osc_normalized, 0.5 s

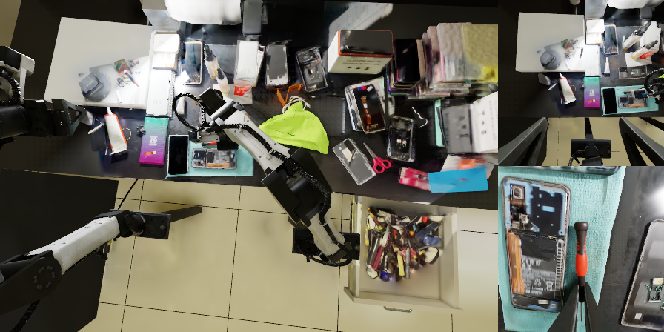R 306 51 18, -6 23 -97, 98 19 -2, 8. L 272 357 324, 49 1 -87, 1 -100 0, 94. Camera 134 -83 759, 13 6 -99, 9 -99 -4

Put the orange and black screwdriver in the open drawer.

[-0.046, -0.101, 0.196, 0.005, -0.005, 0.000, 1.00, 0.000, 0.000, 0.000, 0.000, 0.000, 0.000, -1.00]
